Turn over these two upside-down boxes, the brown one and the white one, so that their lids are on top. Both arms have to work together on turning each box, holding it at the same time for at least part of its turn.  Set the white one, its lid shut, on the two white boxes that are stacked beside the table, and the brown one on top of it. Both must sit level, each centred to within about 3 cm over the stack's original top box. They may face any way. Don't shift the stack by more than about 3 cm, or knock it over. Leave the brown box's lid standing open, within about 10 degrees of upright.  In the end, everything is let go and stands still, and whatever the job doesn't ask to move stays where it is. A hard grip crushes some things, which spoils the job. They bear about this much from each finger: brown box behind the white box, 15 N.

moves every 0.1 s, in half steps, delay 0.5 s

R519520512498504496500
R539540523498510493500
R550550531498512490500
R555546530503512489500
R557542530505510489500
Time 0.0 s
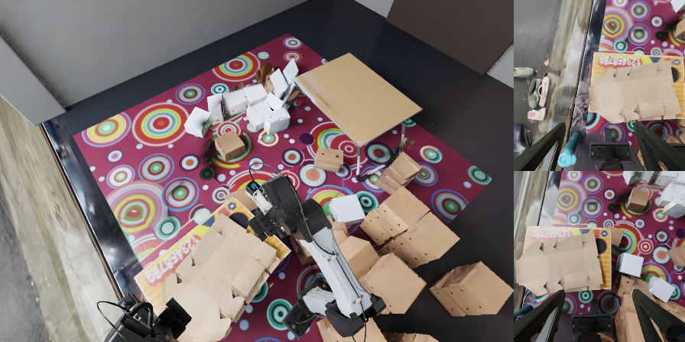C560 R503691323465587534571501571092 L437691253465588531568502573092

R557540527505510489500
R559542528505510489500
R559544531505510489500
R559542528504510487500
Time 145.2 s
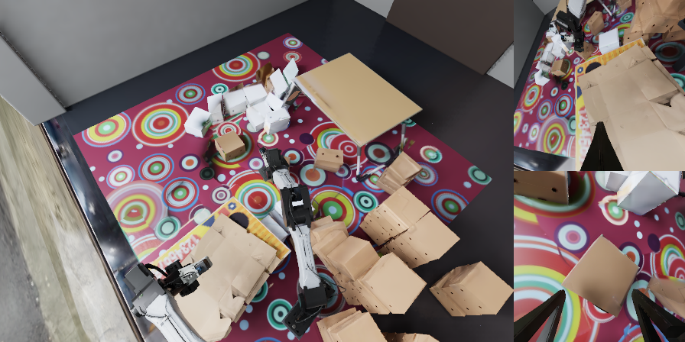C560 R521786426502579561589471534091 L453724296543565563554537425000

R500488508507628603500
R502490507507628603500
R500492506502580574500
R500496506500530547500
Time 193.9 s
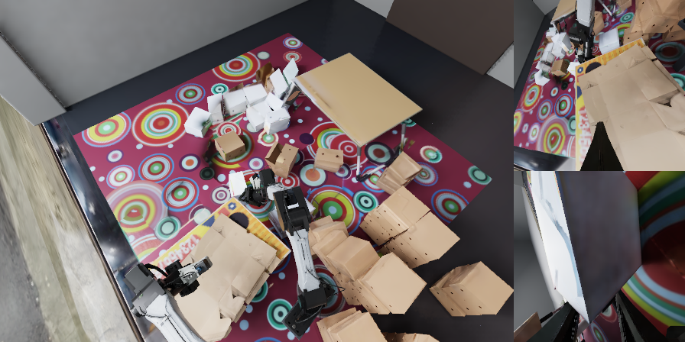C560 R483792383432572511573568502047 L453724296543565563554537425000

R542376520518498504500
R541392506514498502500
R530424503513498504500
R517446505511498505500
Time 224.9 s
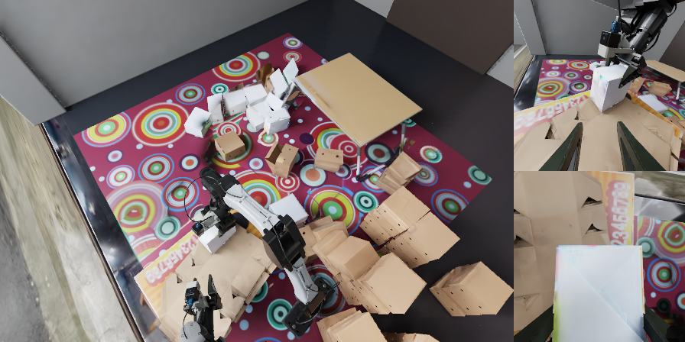C560 R460738328466589469429498571069 L455729286486521597597484517047

R503508497
R504506498
R504504498
R506504500
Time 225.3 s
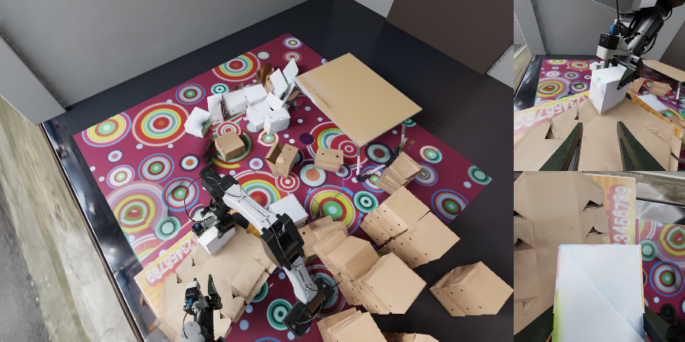C560 R459739327466588466429499570069 L455729286486521597597484517047

R506504500
R504504501
R504504501
R504504501
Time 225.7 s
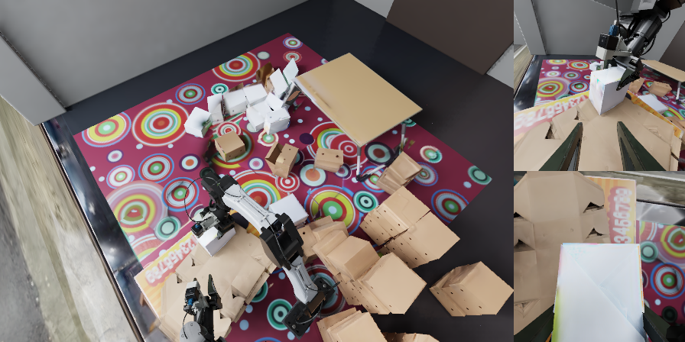C560 R459740326465587465428500570069 L455729286486521597597484517047

R503504503
R503504503
R503504503
R503504503
R503502503
R503502503
R501502501
hold
R501502501501500499523
R501502501501500499523
R497498500501500501512
R493492499
R493492499
R493492499
R493492499
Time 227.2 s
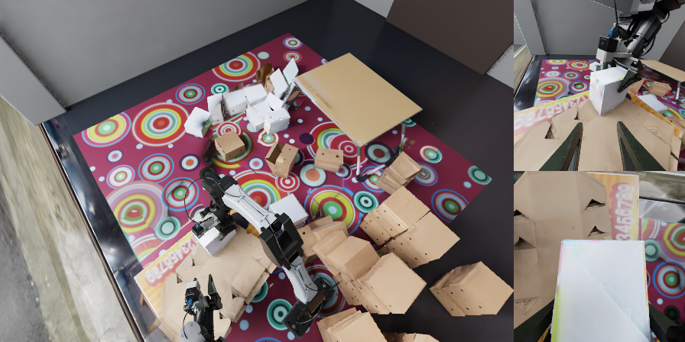C560 R460741326468588465428502570085 L455729286486521597597484517047

R494492497
R494492497
R497492497
R497492497
R497492497
R499494499
R499494499
R499494499
R500494500
R500494500
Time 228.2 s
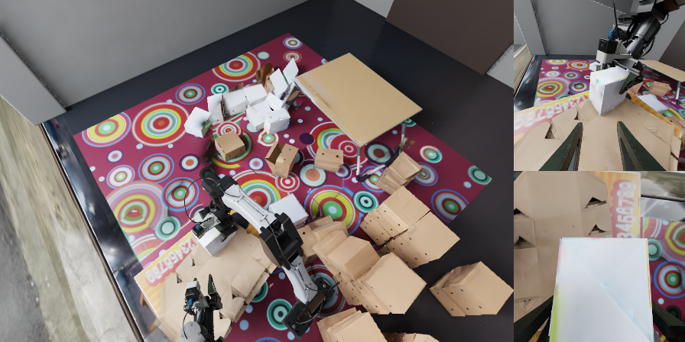C560 R460741326468588465428502570091 L455729286486521597597484517047

R500494500
R499494501
R499494501
R499494501
R499496501
R499496501
R499496501 L503496503
R500496503 L506492505
R504480507 L507490507
R509464511 L503492508
R510448518 L499496510
R508438529506500505500 L497498511499494499500
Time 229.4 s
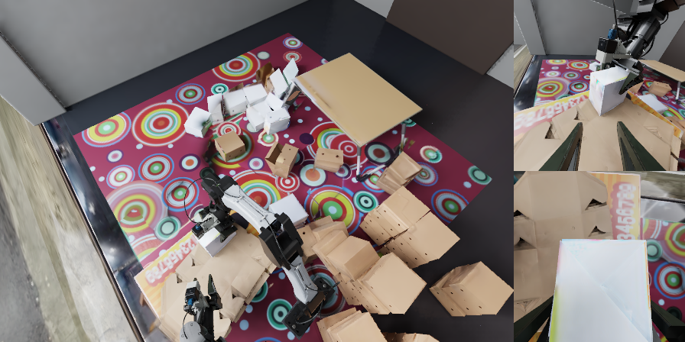C560 R459741326468588464428502570091 L456729286486521597597484517047

R511442532505508513500 L497500511499494499500
R517448535502516518500 L495500511499492499500
R529452530498526523500 L495502511499492499500
R537452522494532527500 L495504511499492499500
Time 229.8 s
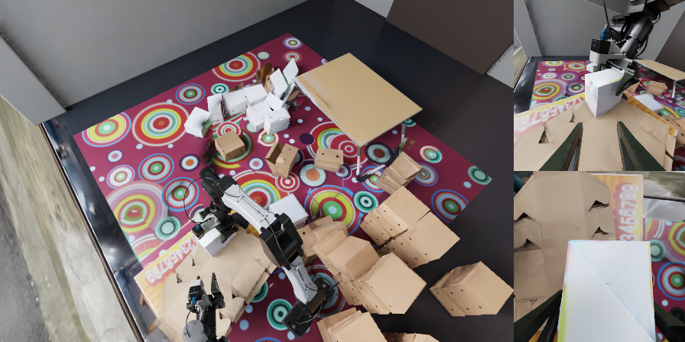C560 R460739325469587462428505570091 L459728288489520597598485514047

R543460513489536529495 L493508510499492499500
R544470509485538530495 L495512509499492499500
R548480504482540530494 L495516509497492497500
R548482502481540529494 L497518509496492496500
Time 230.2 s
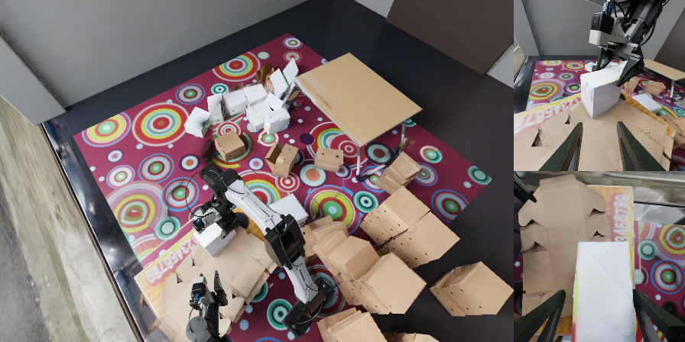C560 R462731327464586464431501573091 L461728289490520597598485513047

R550484500481540529494 L497518509497492497500
R550486500481538529494 L497516509497492497500
R551488499480538530494 L496520507496492496500
R550490500480538530494 L496518507497492497500
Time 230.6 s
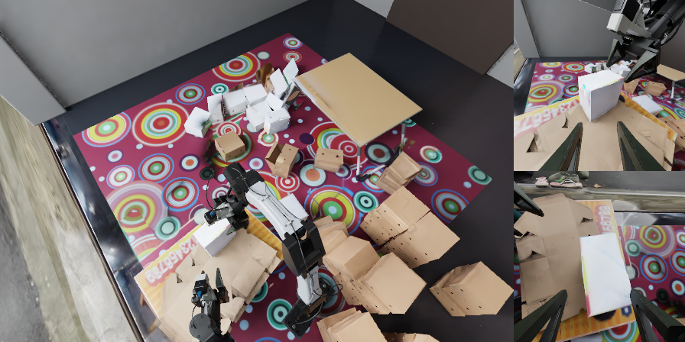C560 R469725329445578471446493584086 L462728291490519598598486513047

R548492496480540530494 L496518507497492497500
R548494493478540532494 L499520507496492499500
R546502486477538530494 L497518509496492499500
R543510483474538530495 L496516507496492499500
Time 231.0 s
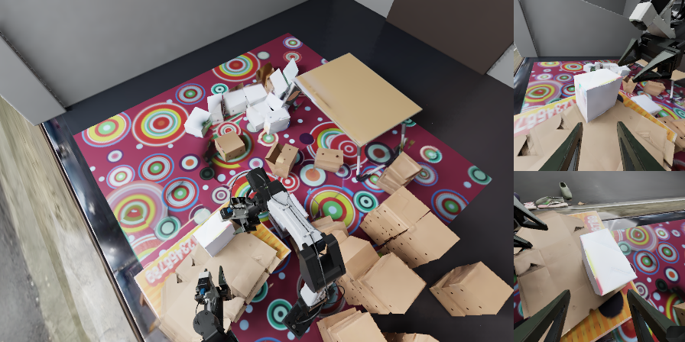C560 R477724329428567481466490594077 L464729293491519598598485512047

R530522477474538530500 L496518507497490497500
R519528471471538531500 L496516507497492497500
R509534467465536528500 L496520507496492496500
R506536473461534524500 L495518506497492497500
